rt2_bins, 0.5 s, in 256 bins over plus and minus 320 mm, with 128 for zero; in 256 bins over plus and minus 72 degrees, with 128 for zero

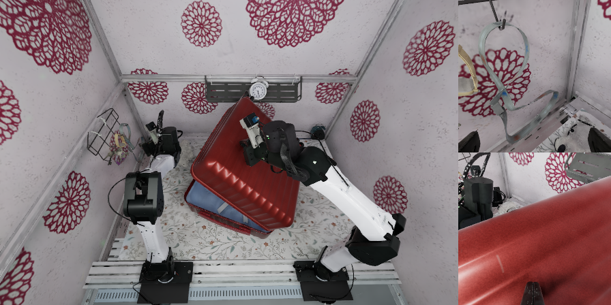R 308 15 426, 72 55 -43, 62 -79 2, 0. L 512 439 232, 54 81 -20, 82 -57 -8, 92. Camera -128 71 891, 65 -2 -76, -1 -100 1

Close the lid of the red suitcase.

0 138 153 98 120 137 136 255 128 128 129 128 127 128 1
